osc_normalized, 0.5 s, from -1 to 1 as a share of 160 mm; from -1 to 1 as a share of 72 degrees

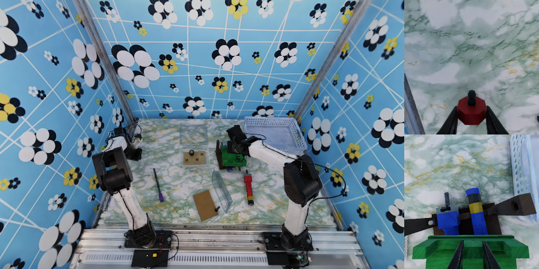R 434 -105 110, 57 0 -82, -1 -100 -1, 23. L 404 452 43, 26 -4 -96, -18 -98 0, 29. Camera -124 65 896, 64 1 -77, 1 -100 0

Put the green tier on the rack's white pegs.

[0.081, 0.056, 0.005, -0.007, 0.006, 0.006, 1.00, 0.000, 0.000, 0.000, 0.000, 0.000, 0.000, 1.00]
